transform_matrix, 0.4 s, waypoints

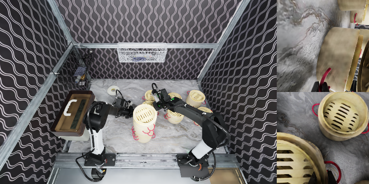R 368 -82 122, 50 26 -83, 47 -88 0, 15. L 331 64 27, 8 -88 -47, 7 -47 88, 6. Camera -115 57 895, 62 0 -79, 0 -100 0
right matrix: 0.732 0.468 0.495 0.368 0.390 -0.884 0.259 -0.082 0.559 0.004 -0.829 0.122; gripper: 0.015
left matrix: 0.994 0.073 0.078 0.331 0.103 -0.469 -0.877 0.064 -0.027 0.880 -0.473 0.027; gripper: 0.006

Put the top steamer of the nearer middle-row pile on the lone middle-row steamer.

right matrix: 0.734 0.463 0.496 0.368 0.387 -0.886 0.254 -0.080 0.558 0.005 -0.830 0.121; gripper: 0.000
left matrix: 0.995 0.063 0.074 0.331 0.095 -0.469 -0.878 0.064 -0.020 0.881 -0.472 0.028; gripper: 0.005
